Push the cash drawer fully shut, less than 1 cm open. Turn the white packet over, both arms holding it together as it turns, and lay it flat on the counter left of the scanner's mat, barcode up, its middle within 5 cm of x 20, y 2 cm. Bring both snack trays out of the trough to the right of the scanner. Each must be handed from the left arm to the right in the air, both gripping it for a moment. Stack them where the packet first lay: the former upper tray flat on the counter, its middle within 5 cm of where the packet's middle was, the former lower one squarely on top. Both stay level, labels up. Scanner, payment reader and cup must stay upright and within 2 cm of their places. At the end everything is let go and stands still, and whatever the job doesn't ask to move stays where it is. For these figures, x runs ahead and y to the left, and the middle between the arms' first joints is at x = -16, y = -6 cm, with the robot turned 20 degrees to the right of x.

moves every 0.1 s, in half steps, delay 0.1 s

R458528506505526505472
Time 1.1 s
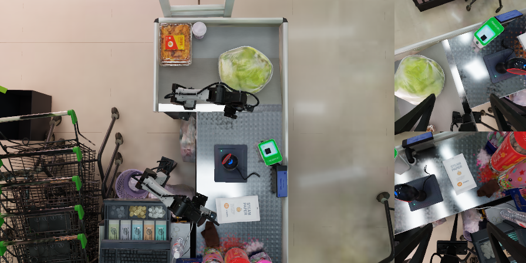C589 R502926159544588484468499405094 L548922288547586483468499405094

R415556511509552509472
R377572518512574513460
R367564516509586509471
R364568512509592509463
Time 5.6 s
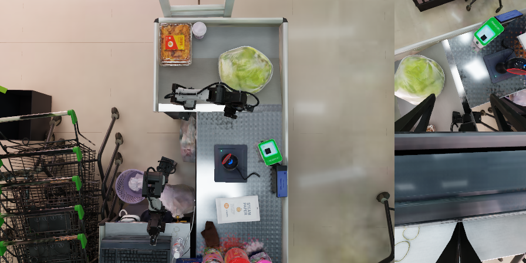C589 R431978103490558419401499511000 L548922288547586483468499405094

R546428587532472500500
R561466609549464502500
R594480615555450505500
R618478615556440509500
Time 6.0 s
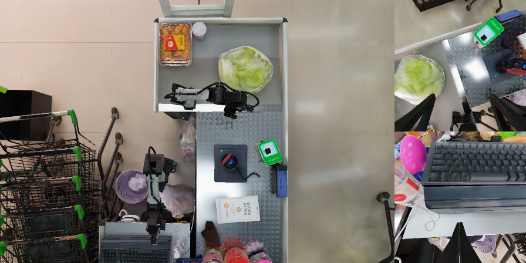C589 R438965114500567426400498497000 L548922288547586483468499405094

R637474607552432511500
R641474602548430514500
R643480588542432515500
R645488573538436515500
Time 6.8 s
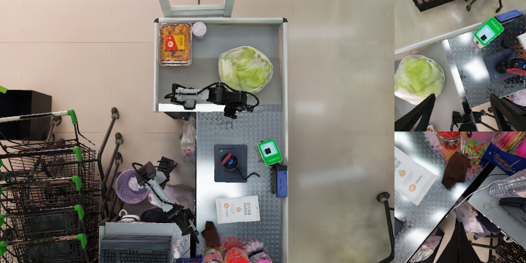C589 R490960133529589466428497431000 L548922288547586483468499405094

R655494495508460501500
R658496489506460499500
R660502487504460497500
R662504486502458498500
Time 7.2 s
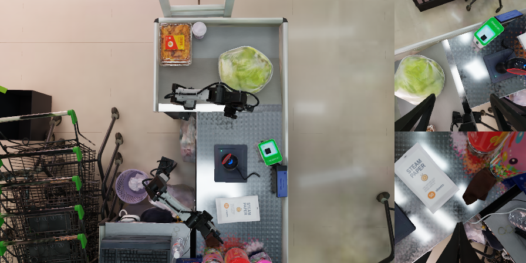C589 R515962131533591476444499417000 L548922288547586483468499405094

R662514488499458496500
R660524493502458498500
R641540501502460498500
R628552505502462500500
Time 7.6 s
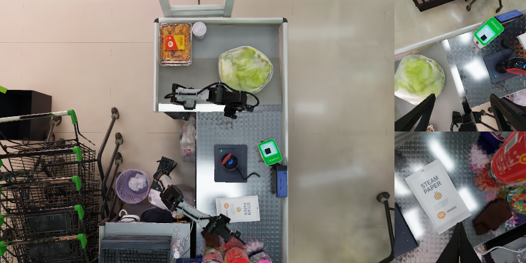C589 R541967127538591483461499408000 L548922288547586483468499405094

R598554511504466499500
R586546509502472500500
R560530510502478498500
R544516510502482498500
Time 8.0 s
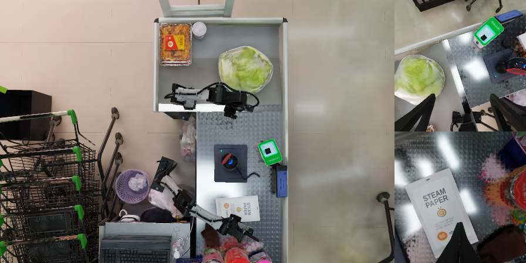C589 R555977127539592488473499404000 L548922288547586483468499405094

R526504511504488497500
R519498508504492497500
R513498510504494497500
R510502511504494499500
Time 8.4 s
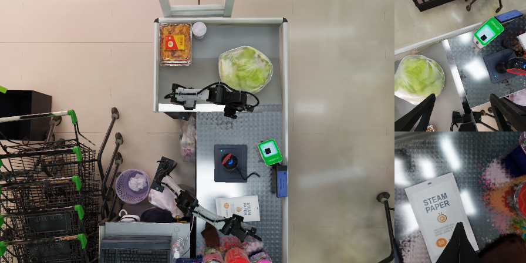C589 R557977127540591489476499403000 L548922288547586483468499405094

R510504511504494499500
R510502511504494499500
R510504511504494499500
R510504511504494499500
R510504511504494499500
R510502511504494499500
R510502511504494499500
R507502509
R505502507
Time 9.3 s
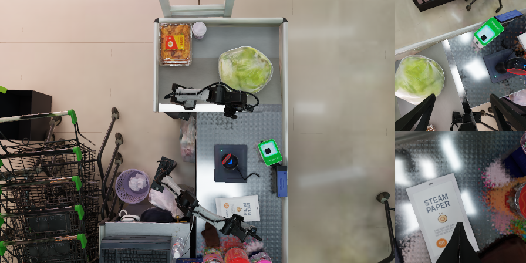C589 R557977128540591490477499403000 L548922288547586483468499405094

R505502507
R505502507
R505502507
R505502507
R505502507
R503502506
R499502504
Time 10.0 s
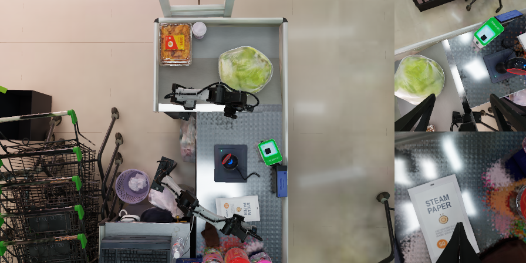C589 R558977128541591491478500402000 L548922288547586483468499405094

R496502503
R496502503
R496502503
R496502503
R496502503
R483526480499504496500
R472550457499506490500
R464570442496508484500
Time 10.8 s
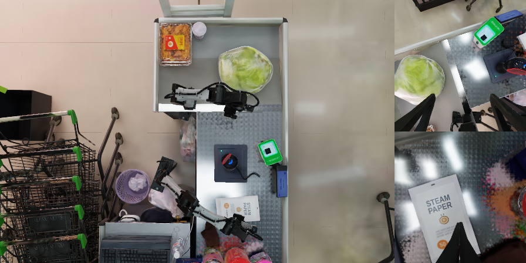C589 R557982129540591493479502402000 L548922288547586483468499405094

R466556424491510475500
R488528427486510470500
R506510441482506468500
R515506460483502476500
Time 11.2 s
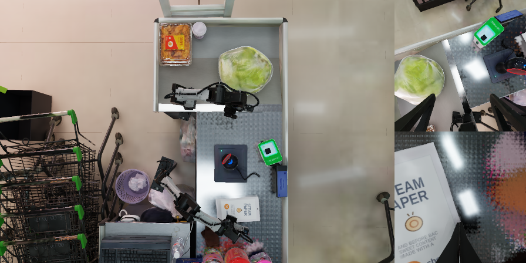C589 R550996121544589492473504404000 L548922288547586483468499405094

R507516477488502485500
R502518486493500491500
R497526490495502495500
R491528493
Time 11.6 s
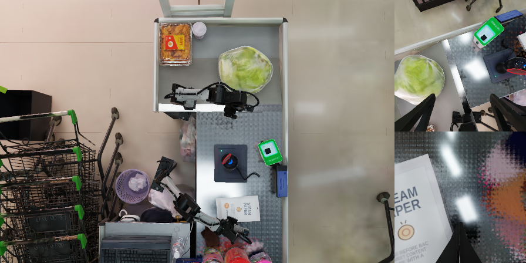C589 R553996119550586488474501403000 L548922288547586483468499405094

R489530493
R482530519
R480530543
R474530562
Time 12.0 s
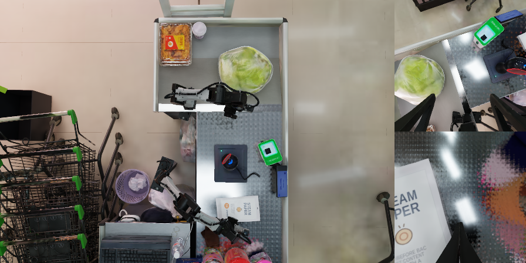C589 R554996118554583486475500403000 L548922288547586483468499405094

R472530578503504508500
R471530585505504509500
R470530579508506511500
R468528559508508511500
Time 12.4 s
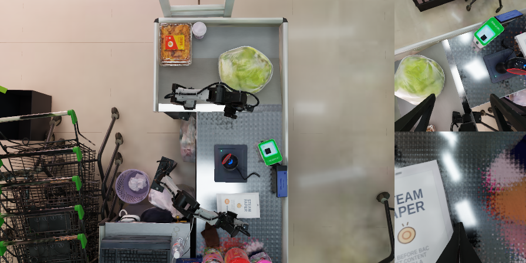C589 R554996128555582486476499403000 L548922288547586483468499405094

R465530543506508511500
R464530531506508513500
R465530525506506513500
R471484522508506513514
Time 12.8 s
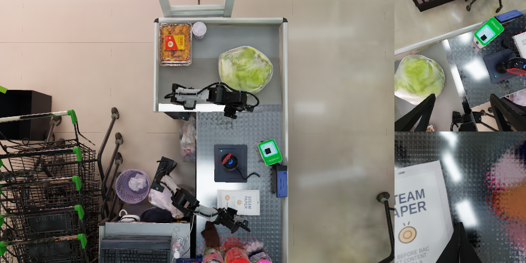C589 R554996131556582485475499403000 L548922288547586483468499405094

R475440522508504515506
R498414559507496521539
R526392589505488524534
R538398604503484522540
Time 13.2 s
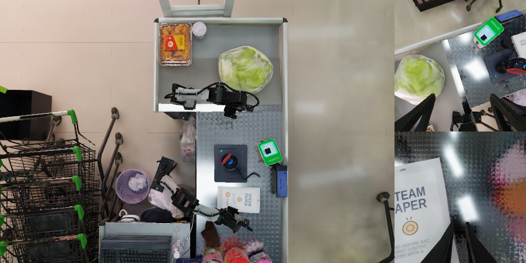C589 R556990138548587491480501402041 L548922288547586483468499405094

R528424603503486524529
R497470569503494526529
R481502539504502528515
R471522510501508524505
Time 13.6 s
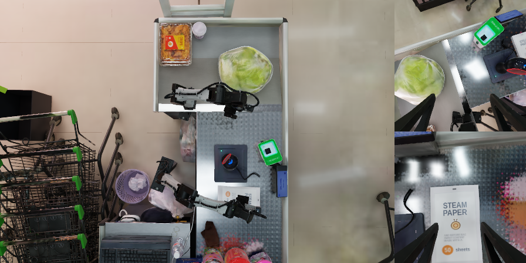C589 R565977155545589498493502400079 L548922288547586483468499405094

R475520493500510518500
R480510489497510510500
R488502485497510506500
R492500485497508504500
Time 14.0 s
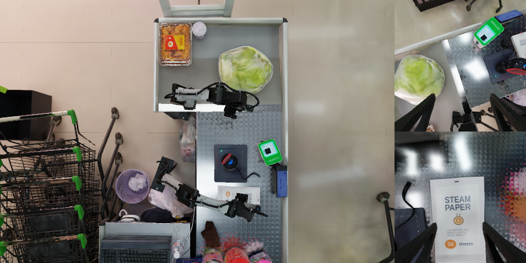C589 R562980156539592499492503400079 L548922288547586483468499405094

R492500485496508503500
R494500485496508503500
R494502485496508503500
R494502485496508503500
R494502485496508503500
R494502485496508503500
R494502485496508503500
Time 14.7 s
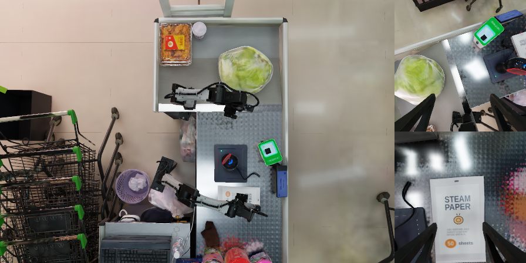C589 R562979156539592499492502400079 L548922288547586483468499405094

R494502487496508503500
R495500491498506502500
R497500494
R497500496
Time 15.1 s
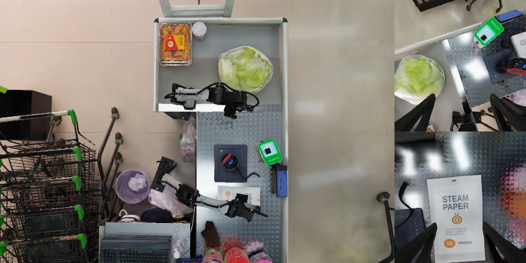C589 R562980155538592497489501401079 L548922288547586483468499405094

hold
hold
R536514501499498492500 L518498467505516491500
R575526504498496486500 L536496435508532485500
R609538504497496478500 L552494408513546476494
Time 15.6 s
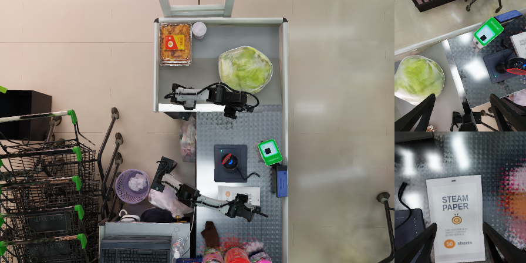C589 R564982154538592497489501401079 L549921285548585481462501407094

R628540507496494472500 L565496400515550474494
R635532512496492468500 L570496402516550470494
R637520510495492464500 L570492402516550468500
R616522505495494466500 L563490399515550464500
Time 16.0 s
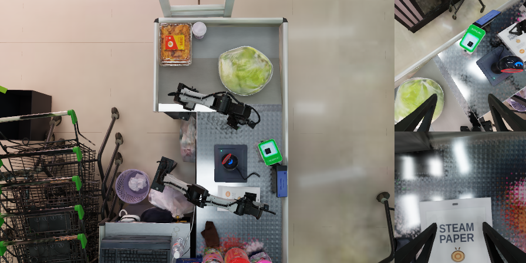C589 R581992155545589497492500400079 L556923268550582472439510421086

R594528506498496472500 L557488396515552462500
R563526504499496478500 L546490391513552460495
R545522504500496482500 L539494388513552460495
R527524506500496488500 L529504383513552460494
